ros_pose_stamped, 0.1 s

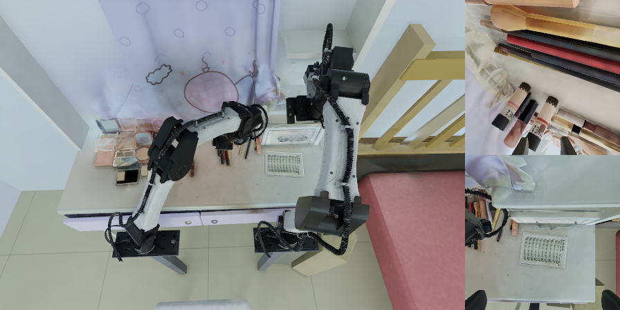R 278 -269 302, 48 1 -88, 2 -100 0, 94. L 363 8 75, 40 48 -78, -89 1 -46, 26. Camera -176 -39 835, 52 -3 -85, -3 -100 1
right_pose: {position: {x: 0.2783, y: -0.2690, z: 0.3015}, orientation: {x: -0.969, y: -0.009, z: -0.246, w: 0.004}}
right_gripper: {position: 0.0940}
left_pose: {position: {x: 0.3634, y: 0.0077, z: 0.0754}, orientation: {x: -0.705, y: 0.626, z: 0.011, w: 0.334}}
left_gripper: {position: 0.0265}

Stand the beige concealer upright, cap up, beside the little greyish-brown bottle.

right_pose: {position: {x: 0.2782, y: -0.2689, z: 0.3016}, orientation: {x: -0.969, y: -0.010, z: -0.246, w: 0.004}}
left_pose: {position: {x: 0.3669, y: -0.0135, z: 0.0911}, orientation: {x: -0.777, y: 0.521, z: -0.099, w: 0.338}}
left_gripper: {position: 0.0255}
